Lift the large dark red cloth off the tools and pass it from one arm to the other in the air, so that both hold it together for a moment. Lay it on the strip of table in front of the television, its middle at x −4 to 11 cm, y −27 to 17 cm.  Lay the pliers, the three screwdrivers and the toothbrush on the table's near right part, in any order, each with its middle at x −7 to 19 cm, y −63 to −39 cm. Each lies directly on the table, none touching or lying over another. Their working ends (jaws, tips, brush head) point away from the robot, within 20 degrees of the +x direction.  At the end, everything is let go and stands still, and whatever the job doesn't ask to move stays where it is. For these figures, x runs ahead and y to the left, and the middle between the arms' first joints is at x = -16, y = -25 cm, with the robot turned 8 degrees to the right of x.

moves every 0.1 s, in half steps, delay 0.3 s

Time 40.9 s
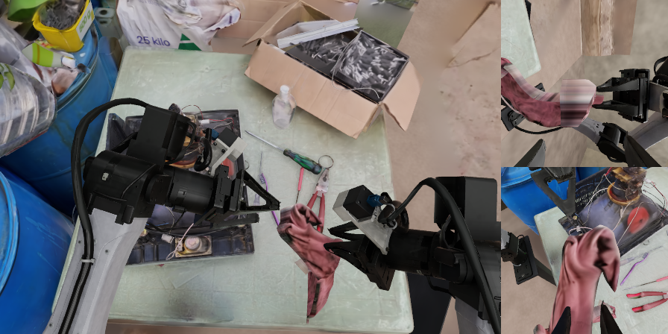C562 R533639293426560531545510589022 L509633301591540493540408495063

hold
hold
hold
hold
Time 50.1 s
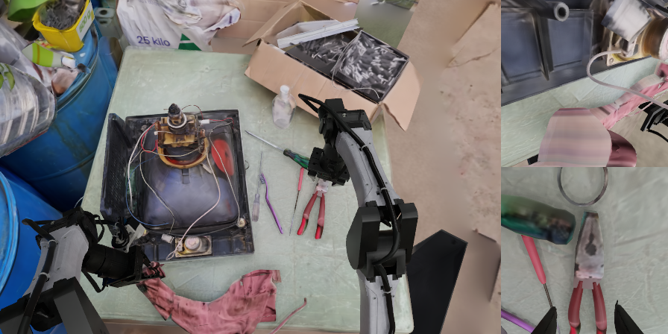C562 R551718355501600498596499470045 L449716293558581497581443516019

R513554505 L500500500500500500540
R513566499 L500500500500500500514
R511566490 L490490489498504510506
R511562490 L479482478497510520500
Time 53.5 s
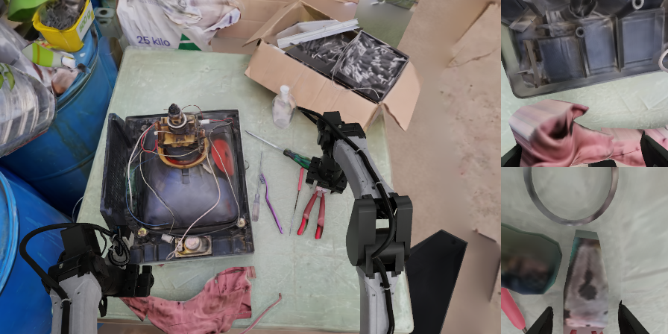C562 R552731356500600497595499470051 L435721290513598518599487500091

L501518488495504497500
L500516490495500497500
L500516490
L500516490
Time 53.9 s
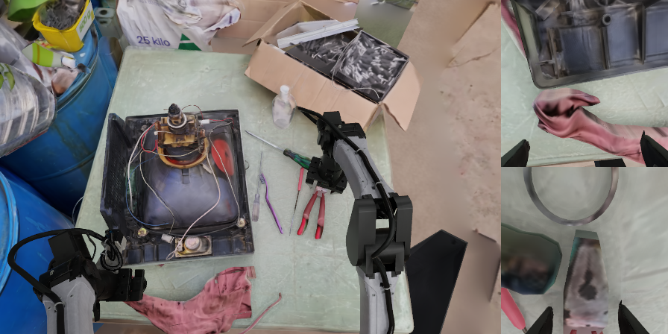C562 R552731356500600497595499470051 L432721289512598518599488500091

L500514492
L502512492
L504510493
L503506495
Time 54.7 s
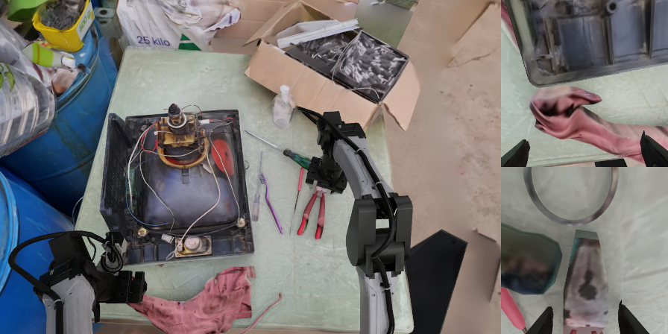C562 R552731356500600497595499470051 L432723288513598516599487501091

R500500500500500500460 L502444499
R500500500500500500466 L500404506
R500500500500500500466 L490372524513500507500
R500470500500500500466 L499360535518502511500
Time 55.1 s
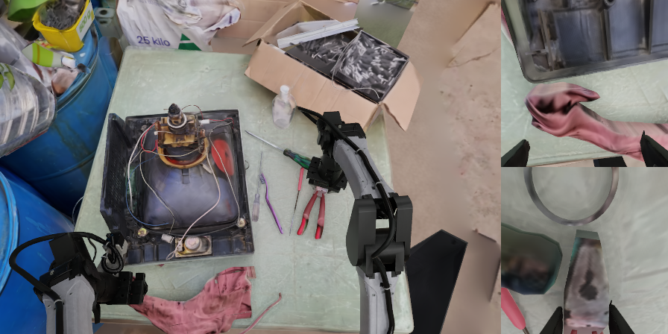C562 R552731356500600497595499470035 L434722284516598511599484501091

R500442500 L513360540522506512500
R527416490504490501490 L538368555528508511500
R553400493512480501490 L554374565534510513500
R598412469512462501490 L570384573538510512500
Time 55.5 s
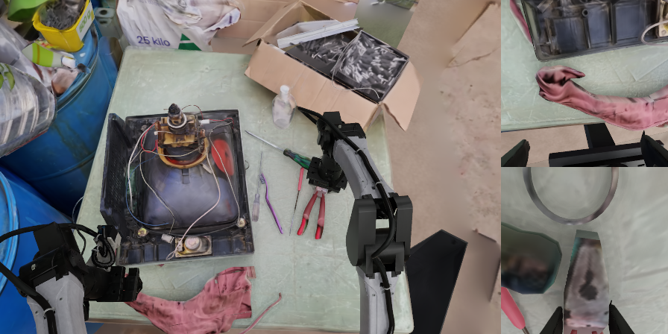C562 R552730355500600495595498470035 L434705286514598514599485500091

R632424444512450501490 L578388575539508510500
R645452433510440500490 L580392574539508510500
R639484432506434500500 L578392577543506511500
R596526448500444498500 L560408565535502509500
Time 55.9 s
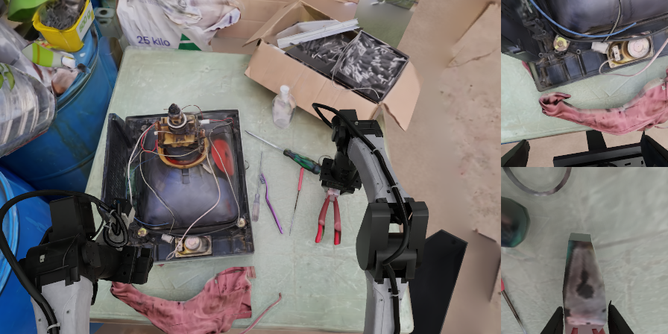C562 R562722350500600494598499479018 L444688297511595528599493485091

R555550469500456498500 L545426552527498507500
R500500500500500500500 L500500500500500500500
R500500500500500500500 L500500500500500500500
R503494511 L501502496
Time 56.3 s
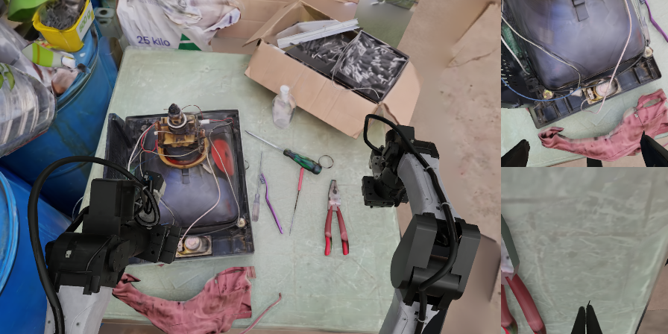C562 R584724340499600498600501503000 L458673309510588546597502475091

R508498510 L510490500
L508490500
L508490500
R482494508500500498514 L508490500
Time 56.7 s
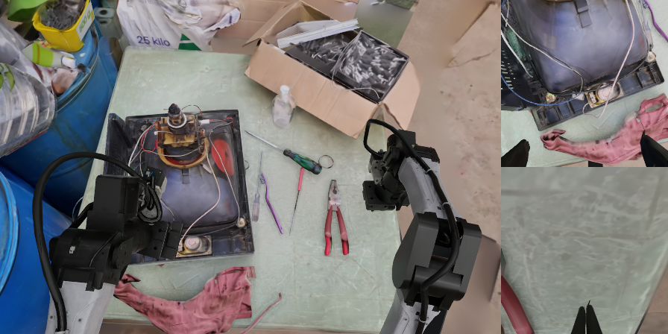C562 R584724339499600497600501503000 L457674309509589545597502476091

R463488515500502498510 L508490500
R440480524500506498521 L508490500
R423474536502510499514 L506490501
R417472543505512497523 L502490500
R417478541503516497516 L501490502
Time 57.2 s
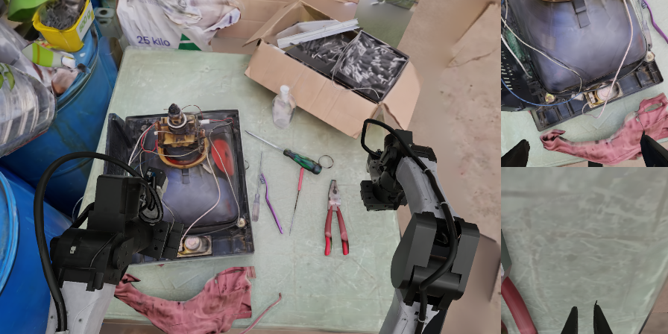C562 R581724340499600497600501504014 L457674309509589545597502475091

R430486532499516498516 L502492500
R443488529499516498510 L500494500
R470494521500514498505
R488498516500510498500
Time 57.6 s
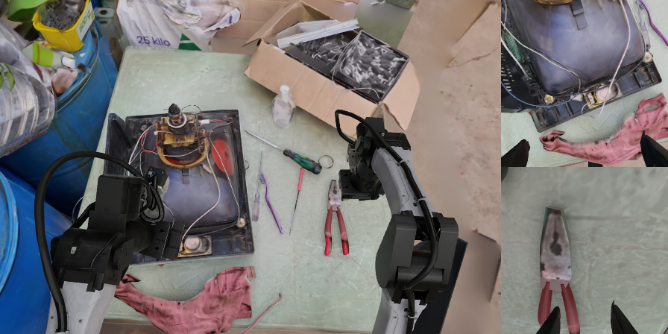C562 R567719345499600499600501502041 L458673309510588546597502475091

R498500510500508498500
R500502508
R500502508
R500502506
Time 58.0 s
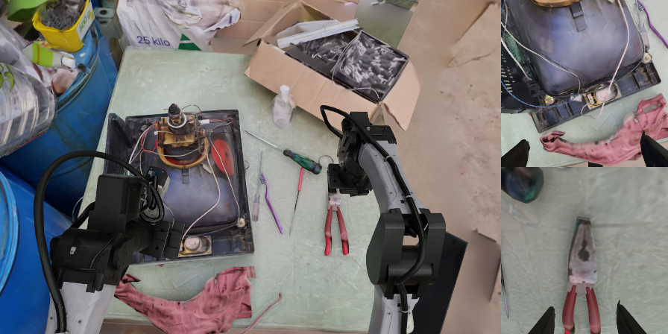C562 R562718347499600499600501498048 L458673309510588546597502475091

R500502508
R499502504
hold
hold
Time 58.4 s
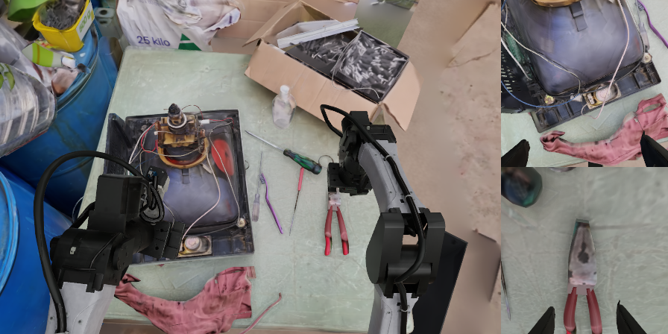C562 R562718348499600499600501496048 L458673309510588546597502475091

hold
hold
hold
R499516498
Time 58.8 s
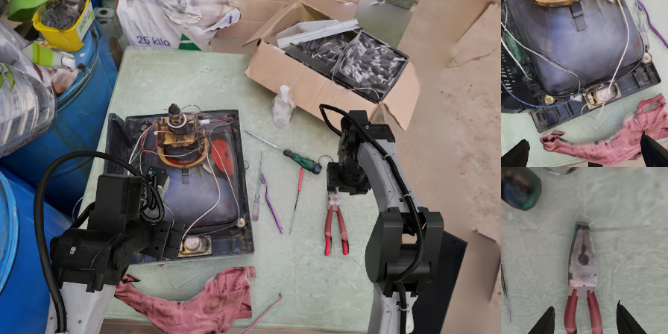C562 R561718348500600499600500495048 L458673309510588546597502475091

R497534495
R496552491
R498566483494498500500
R499564481492498500500
R501562482492498500500
R501544482494500500500
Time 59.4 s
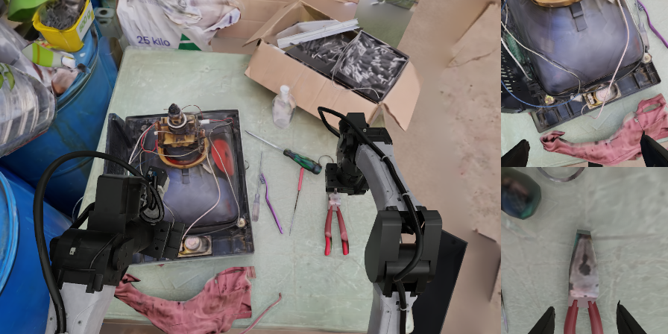C562 R561723349500600501600500496048 L458673309510588546597502475091

R500528484
R500516485
R499514487
R499514487
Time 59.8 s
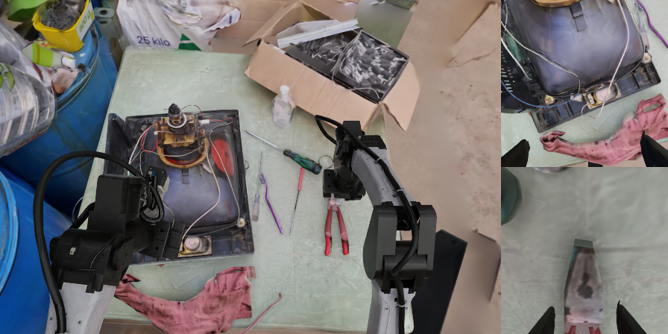C562 R561729349500600499600500496048 L458673309510588546597502475091

R499514487
R501510488
R500506494
hold
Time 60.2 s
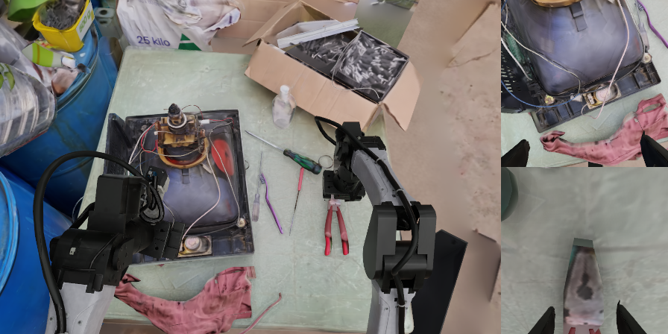C562 R561730348500600499600500496048 L458673309510588546597502475091

hold
hold
hold
R500498500500500500460
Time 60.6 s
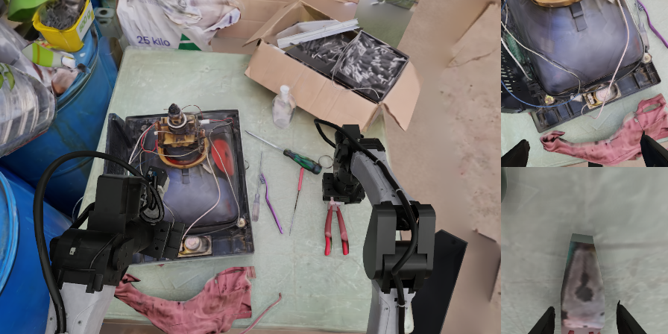C562 R561731347500600498600500496048 L458673309510588546597502475091

R500498500500500500460
R502498500500500500466
R502498500500500500466
R500498500500500500466
hold
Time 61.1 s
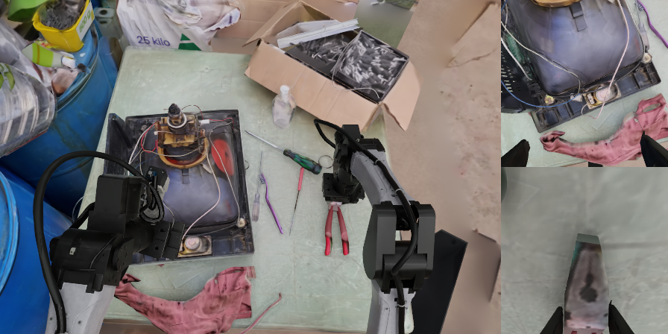C562 R561731347500600498600500495035 L458673309510588546597502475091

hold
R500474500
R500452500
R516422500504496499490
R533396508510494500490
R573404504515484500490
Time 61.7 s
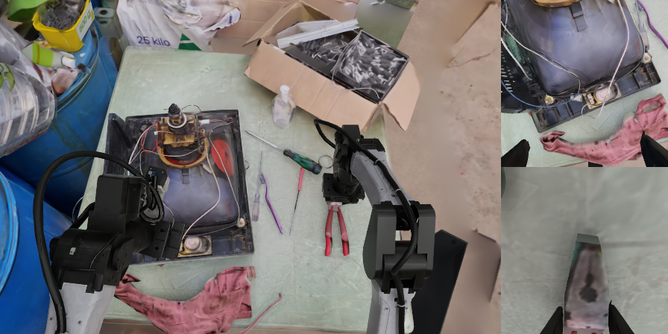C562 R561731346500600496600500495035 L458673309510588546597502475091

R612414497520478501490
R627442488518474501490
R620474472513472499490
R575510482508474500490
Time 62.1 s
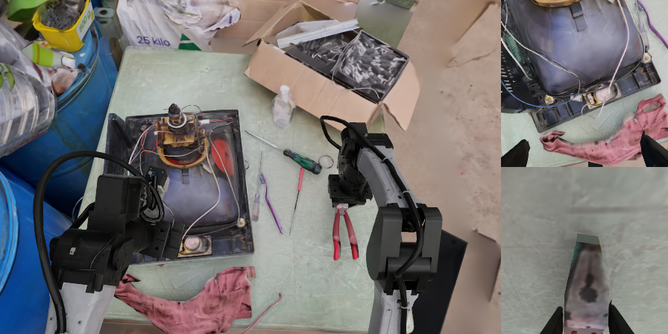C562 R569723342500600492600500500035 L458673309510588546597502475091

R538528489506478500490
R513528499508484500490
R504530501506490500490
R502514499504494499490
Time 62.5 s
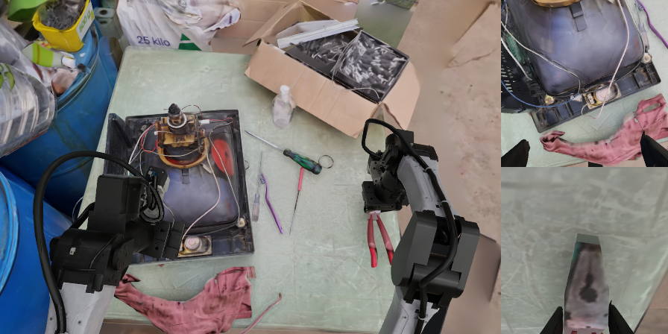C562 R584726339499600495600501506035 L458673309510588546597502475091

hold
R502494500
R502494500
R502496500
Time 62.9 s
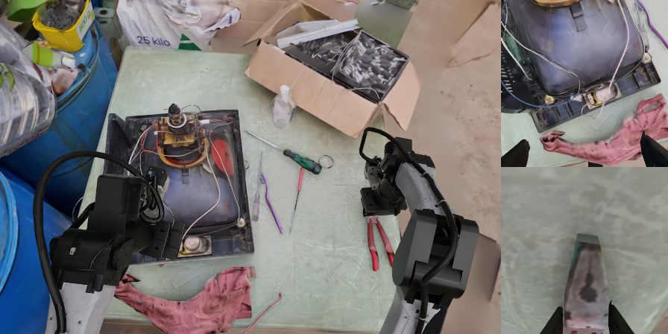C562 R585731339500600497599501511035 L458673309510588546597502475091

R502496500
R502496500
R502496500
R502496500
R500496500
R500496500
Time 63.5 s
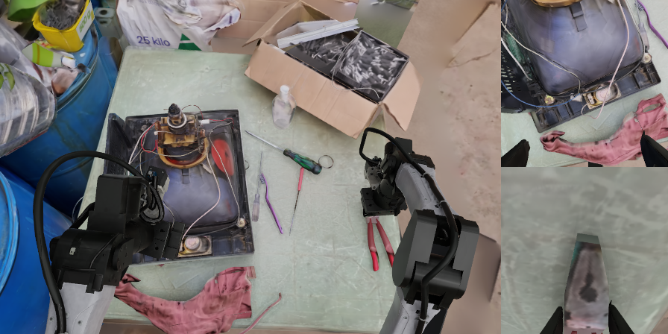C562 R585731339500600498599500511035 L458673309510588546597502475091

R500496502
R500496502
R500496502
R502496500
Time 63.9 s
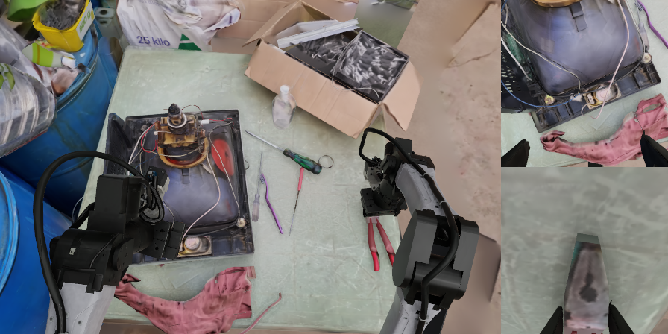C562 R585731338500600498599500512035 L458673309510588546597502475091

R501496502
hold
R500496502
R500496502
hold
R500496502
R501496502
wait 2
R500496502
R500496502500502500514
R500496502500502500512
R501496504502502500510
R501498504
R501498504
hold
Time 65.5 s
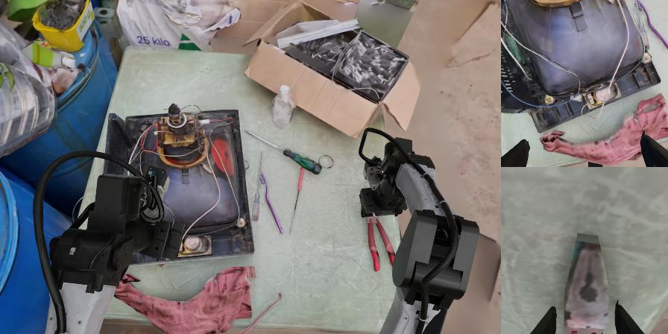C562 R585731338500600498599500513046 L458673309510588546597502475091

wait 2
R500474502
R500448500
R484422504501500502500
R470406511503502503500
R424438514504506509500
R376474518502508517500
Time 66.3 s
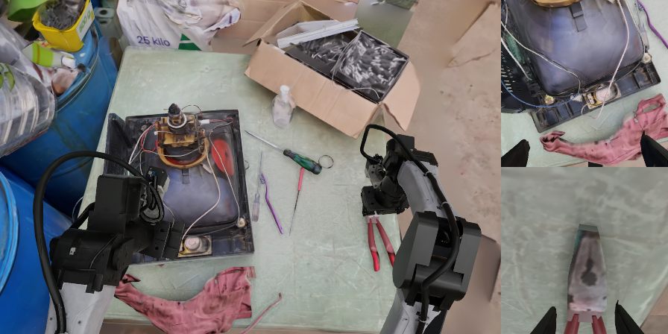C562 R585726338500600496599501512046 L458673309510588546597502475091

R341502510496512524495
R333512508491516529495
R337514507491520529495
R339520509489520528500
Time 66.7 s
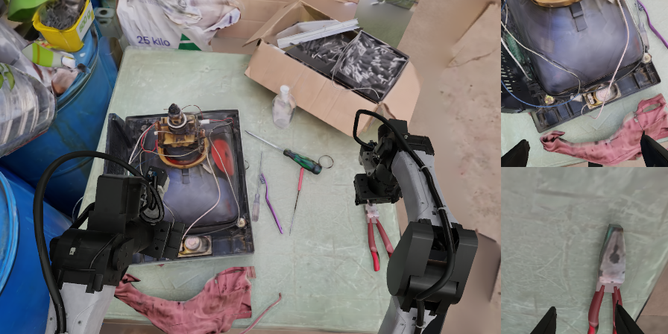C562 R573715340497600499599503511045 L458673309510588546597502475091

R336532504484520529500
R335538502483520529500
R339540501483520529494
R344538504483520527494
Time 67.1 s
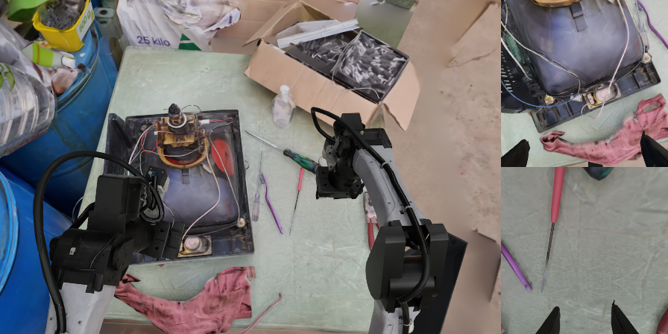C562 R547712343485599500599515506040 L458673309510588546597502475091

R374536501484518523500
R399536499483516518500
R441536496484512513500
R469534499488508507500
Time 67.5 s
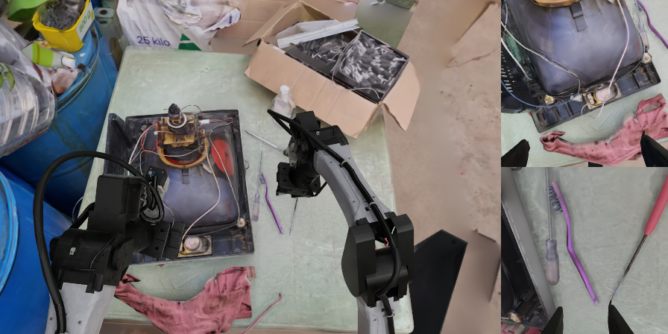C562 R522713344473596499596527499034 L458673309510588546597502475091

R484536496489504503500
R488536497491502502500
R488536497491500502500
R491536496491498502500
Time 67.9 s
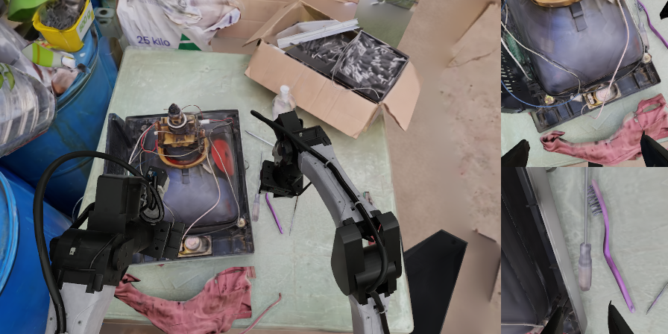C562 R514713344467595498594532492034 L458673309510588546597502475091

R491532494491498502500
R493520496
R494506499
hold
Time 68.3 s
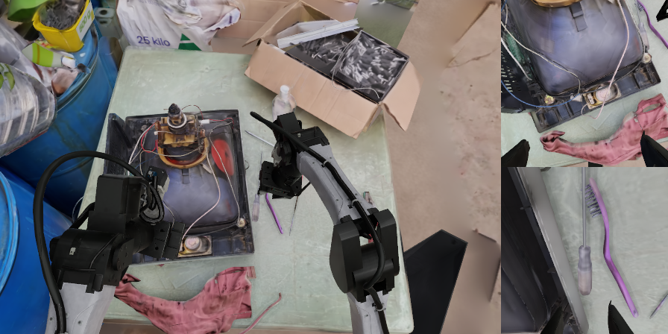C562 R513716344467594496594533490034 L458673309510588546597502475091

hold
hold
hold
R495516497
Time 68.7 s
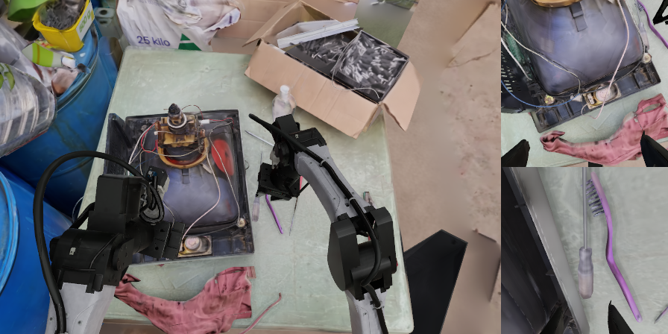C562 R512717344466594494594533490034 L458673309510588546597502475091

R487532495
R484550488
R487564476491500496500
R491566477489502495500
R495560478491504496500
R501542482493504496500
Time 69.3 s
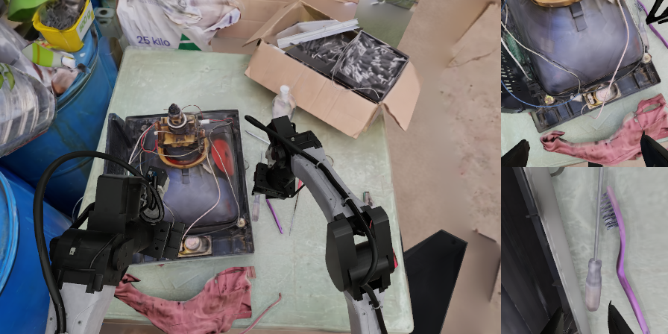C562 R509720346465593498593535493034 L458673309510588546597502475091

R507526481491504496500
R509522482491502496500
R506522483493502496500
R506522483493502496500
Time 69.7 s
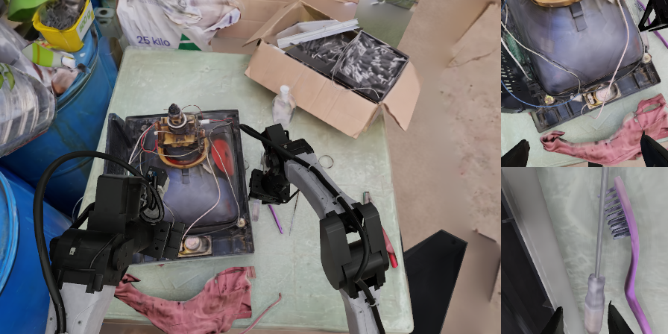C562 R507726345465593497593535493034 L458673309510588546597502475091

R509522482493502496500
R507522481493502496500
R509522482493502494500
R512512486493502486494
R518502492494502476495
R515506498496502474495
R513512507503502478500
R511522505502504482500
R510532502501504486500
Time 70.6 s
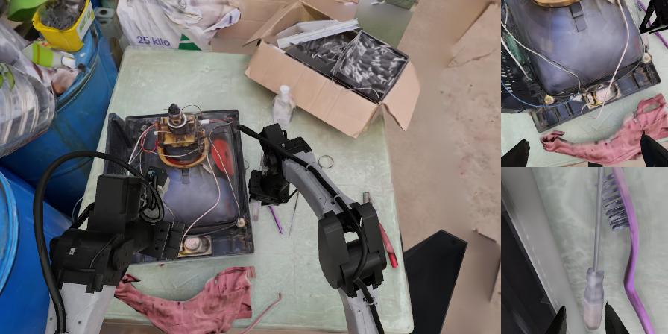C562 R507726343470595494595530492029 L458673309510588546597502475091

R510532500499504487500
R511530499499502489500
R511530499499502489500
R511530499499502489500
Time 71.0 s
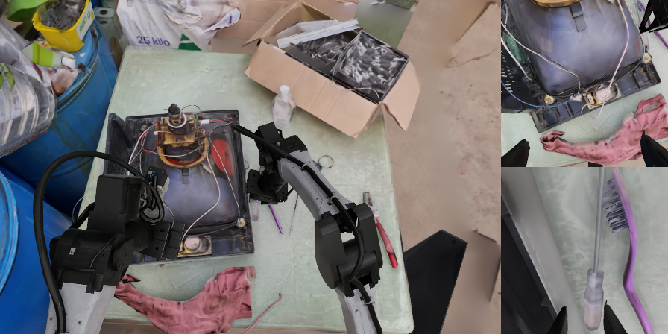C562 R507726344472596495596527492027 L458673309510588546597502475091

R511530499499502489500
R511530499499502489500
R509530498499502489500
R511530499499502489500
R508508502499502489500
R507484504499502489500
R516484518499502489495
R526486537502502492495
R526502537504502493500
R523514524502500492500
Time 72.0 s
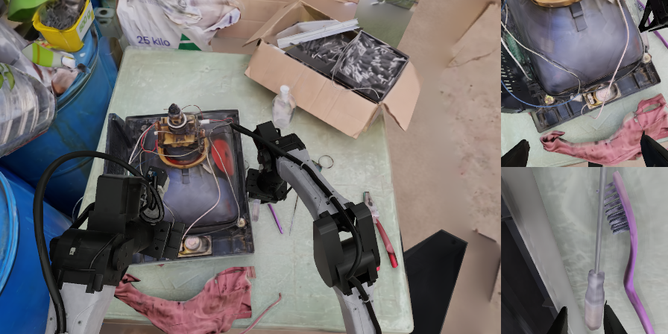C562 R507724344474596493596525492025 L458673309510588546597502475091

R521524514500502492500
R516526508501502494500
R514530503500502494500
R512534501500502494500
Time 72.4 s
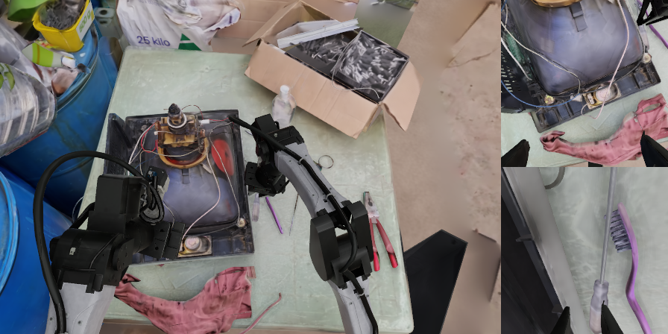C562 R506725349474596495596525492023 L458673309510588546597502475091

R516534496498502493500
R517536496496502493500
R520534493496502491500
R520534493494502490500
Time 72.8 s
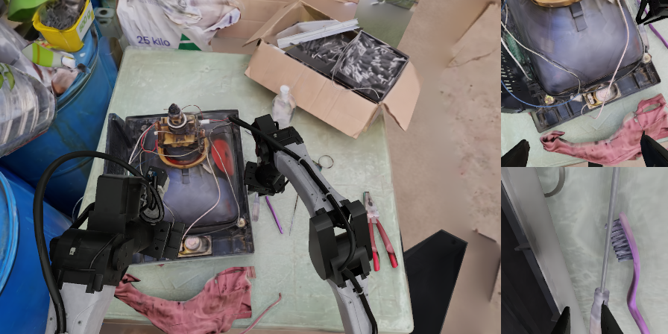C562 R506726350473596496596526492023 L458673309510588546597502475091

R521534491494502490500
R520534493494502490500
R520534493494502490500
R520534493494502490500
R516500494496502491500
R513464497496502491500
R523460514514506479500
R530466536539508469500
R529482532532508471500
